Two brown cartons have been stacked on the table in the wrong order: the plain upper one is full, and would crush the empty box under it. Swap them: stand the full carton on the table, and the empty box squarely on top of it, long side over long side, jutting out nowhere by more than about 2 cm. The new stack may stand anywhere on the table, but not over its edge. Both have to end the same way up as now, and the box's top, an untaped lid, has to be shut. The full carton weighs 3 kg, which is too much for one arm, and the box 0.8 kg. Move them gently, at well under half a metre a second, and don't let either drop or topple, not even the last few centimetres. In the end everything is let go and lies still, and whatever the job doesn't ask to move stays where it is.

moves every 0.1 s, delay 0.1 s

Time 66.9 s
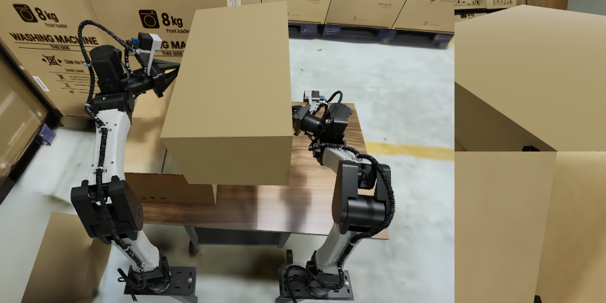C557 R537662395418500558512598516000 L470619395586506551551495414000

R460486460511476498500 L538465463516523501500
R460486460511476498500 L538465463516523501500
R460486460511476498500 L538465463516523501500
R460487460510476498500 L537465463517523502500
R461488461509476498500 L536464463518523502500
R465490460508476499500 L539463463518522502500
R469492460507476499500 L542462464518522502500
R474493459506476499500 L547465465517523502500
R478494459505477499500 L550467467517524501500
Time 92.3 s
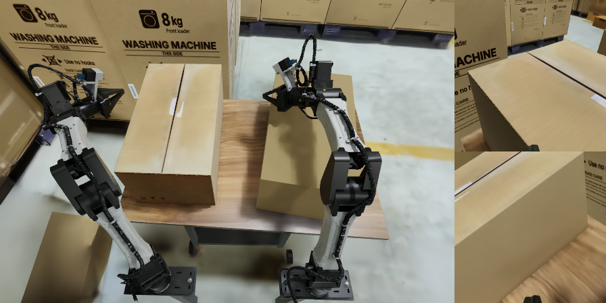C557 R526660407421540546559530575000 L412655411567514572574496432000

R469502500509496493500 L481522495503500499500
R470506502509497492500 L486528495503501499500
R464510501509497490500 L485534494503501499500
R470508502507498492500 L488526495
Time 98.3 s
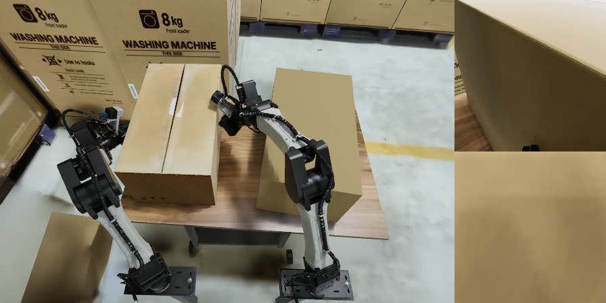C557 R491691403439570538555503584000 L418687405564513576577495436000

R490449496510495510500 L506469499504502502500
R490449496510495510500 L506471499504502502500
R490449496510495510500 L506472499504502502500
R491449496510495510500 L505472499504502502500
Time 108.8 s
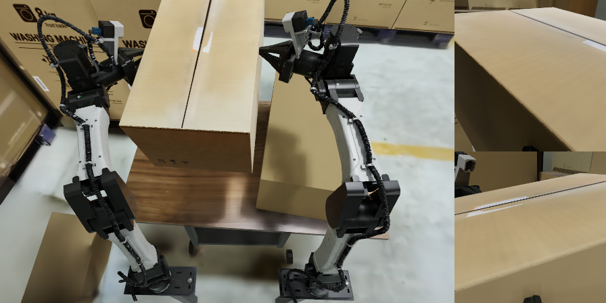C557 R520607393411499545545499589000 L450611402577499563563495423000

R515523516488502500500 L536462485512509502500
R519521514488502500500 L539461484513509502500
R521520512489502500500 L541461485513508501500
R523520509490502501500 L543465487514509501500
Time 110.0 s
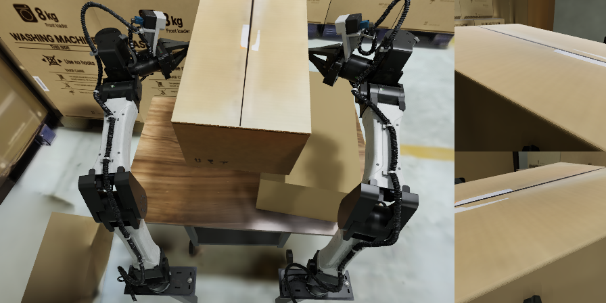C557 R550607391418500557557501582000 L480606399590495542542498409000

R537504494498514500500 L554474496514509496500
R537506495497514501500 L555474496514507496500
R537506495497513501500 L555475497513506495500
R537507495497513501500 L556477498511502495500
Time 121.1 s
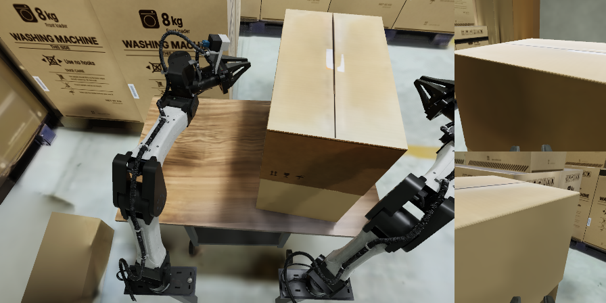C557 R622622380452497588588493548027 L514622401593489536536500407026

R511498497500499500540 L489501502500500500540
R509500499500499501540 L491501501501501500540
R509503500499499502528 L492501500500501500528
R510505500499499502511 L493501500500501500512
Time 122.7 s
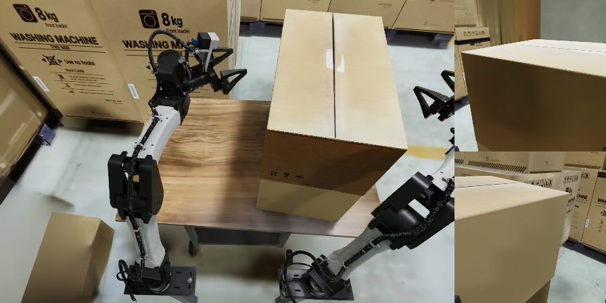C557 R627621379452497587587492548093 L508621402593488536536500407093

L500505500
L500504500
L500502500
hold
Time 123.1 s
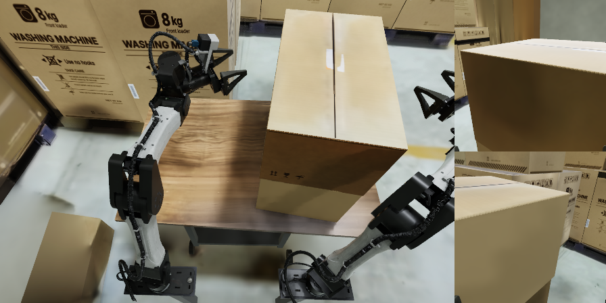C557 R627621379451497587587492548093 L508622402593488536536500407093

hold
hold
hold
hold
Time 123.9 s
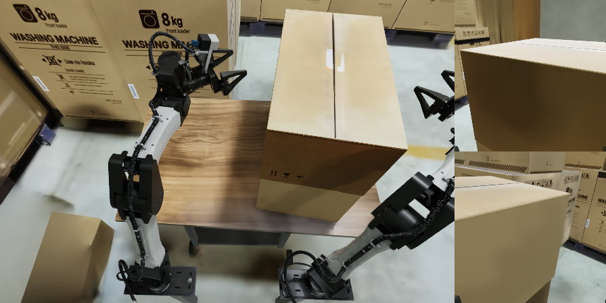C557 R627621379451497587587492548093 L508622402593488536536500407093

hold
hold
hold
hold
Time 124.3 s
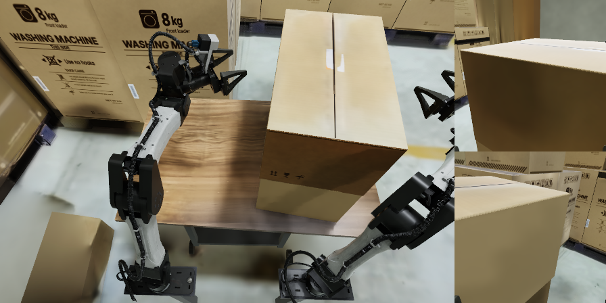C557 R627621379451497587587492548093 L508622402593488536536500407093

done
